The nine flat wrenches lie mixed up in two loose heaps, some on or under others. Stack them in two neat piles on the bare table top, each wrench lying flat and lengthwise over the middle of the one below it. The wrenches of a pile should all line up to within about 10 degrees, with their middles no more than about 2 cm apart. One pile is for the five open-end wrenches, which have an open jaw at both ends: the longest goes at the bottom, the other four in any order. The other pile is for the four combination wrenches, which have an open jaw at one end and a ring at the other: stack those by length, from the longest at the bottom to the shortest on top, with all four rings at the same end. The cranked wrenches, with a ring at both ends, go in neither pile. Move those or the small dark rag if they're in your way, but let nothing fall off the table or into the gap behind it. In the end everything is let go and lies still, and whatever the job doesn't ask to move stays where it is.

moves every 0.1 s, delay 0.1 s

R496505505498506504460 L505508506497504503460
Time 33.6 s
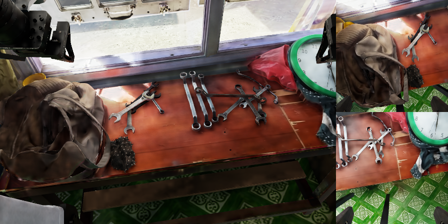C549 R577568333502589545600500494094 L441567344502589545600502491095

R492509511496513507460 L510515511494508507460
R489516517494518510460 L516526518492511508460
R487520520494520510468 L517533521492512509472
R490516518496518508477 L512531518494509508481
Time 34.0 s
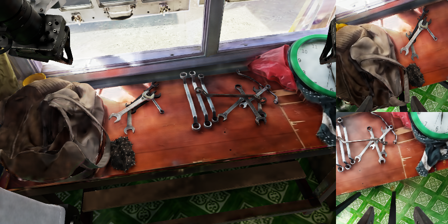C549 R573573337500592539598508482031 L446573348502593538598506481033

R489517517497519508493 L512530519495509508494
R489519518496519508500 L513530521495509508500
R489520516495518507500 L513528520495509508500
R489522518495518507500 L514532520494510508500
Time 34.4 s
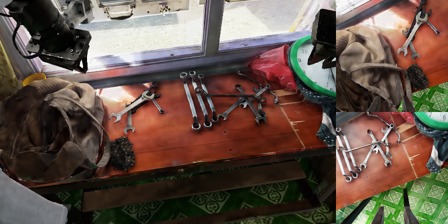C549 R570577342499593536594513469024 L450582352499595532595510472027

R489523518495519507500 L514533520494510508500
R490521516495518506500 L513531518495510507500
R489522517494519506500 L514533519494510507500
R489523517494519506500 L514534519494510506500
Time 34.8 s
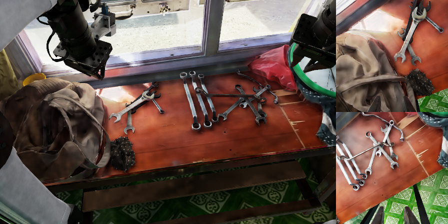C549 R565584348498595531586518451024 L456593359496597525591514460027

R489521516495518505500 L514532518494510506500
R489519517495518505500 L515533518493511506500
R488519518495519505500 L515533518493511506500
R489518518496518504500 L515530519494511506500
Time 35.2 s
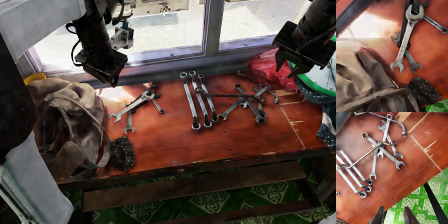C549 R561592353496597524575518437024 L461605364493598517585515450027

R489517519496519504500 L516530520495511505500
R489516519496519504500 L516529521495511505500
R489514519497518504500 L515528520495511505500
R487520521495520504500 L515531519492513505500
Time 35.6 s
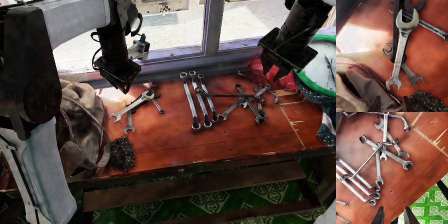C549 R557599359496598520563518424024 L466616371490599512579515440027

R484524522494523504500 L514532516491514505500
R482527526493525504500 L509522510493511504500
R482530525492526504500 L504511502495507503500
R482530525492527504500 L500500497497504502500
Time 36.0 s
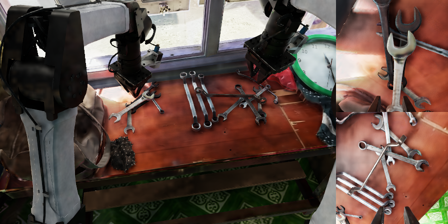C549 R553607366495599515547515413024 L469624376489599508572514432027

R483529523492526504500 L499497498498502502500
R487520514493520503500 L499498497498502502500
R488517509493518502500 L499498496498502502500
R489514506493516502500 L500500496497501502500
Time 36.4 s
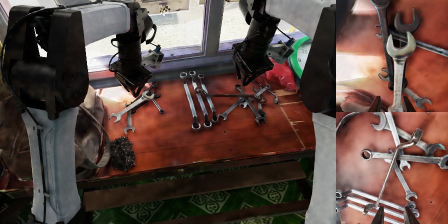C549 R548617375494599510525511404024 L469624376488599508570514430027

R489515506493515502500 L500500496
R490517503492513501500 L500501498
R493512497492509501500 L499503498
R494509496493508500500 L499503499
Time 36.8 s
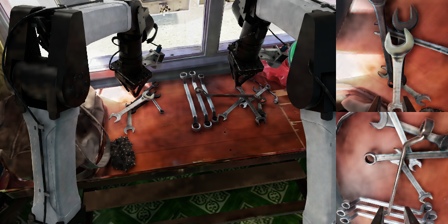C549 R545621380493599508512509401024 L469623375487599506570514430027

R494507495493508500500
R494509496493508500500
R494511495492508500500
R494512494492508500500
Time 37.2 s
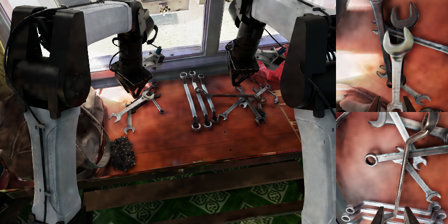C549 R544623382493600507504508400024 L469624375486599505570513430027

R494511494492508500500
R495508493493506500500
R496506492493504500500
R497504490494502500500
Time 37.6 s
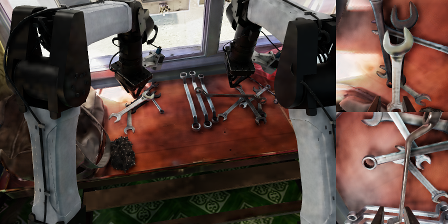C549 R543625383493600506498505400024 L469624375486599505570513430027

R497503491494501500500
R498503490494501500500
R498503490494500500500
R498503491495500499500
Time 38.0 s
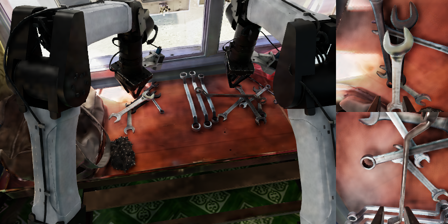C549 R543625382493600504497504400024 L469624375486599505570513430027

R498503493497500499500
R499501497
hold
R502500499
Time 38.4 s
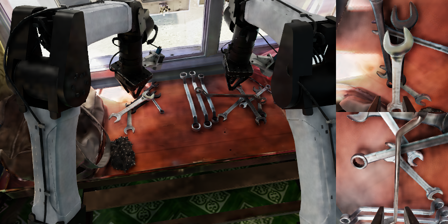C549 R542625380493600501497500400024 L469624375486599505570513430027

R502500500
R502500500
R502500500
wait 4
R502499501
R501499501
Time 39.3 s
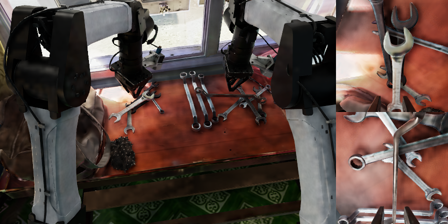C549 R542626380493600500497500400024 L469624375486599505570513430027

R501498502
R500498502
R500497502
R500498502
R500498502 L500507499
R500498501 L500514498
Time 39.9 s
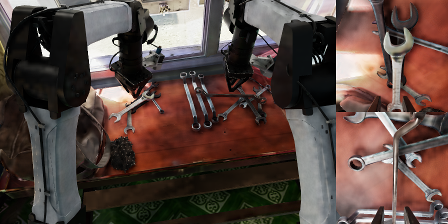C549 R542626380493600500497500400024 L469624375487599506570514430027

R500506501 L500518497
R501512500 L499519494
R502516499499500501500 L499516495
R502514500 L499513496
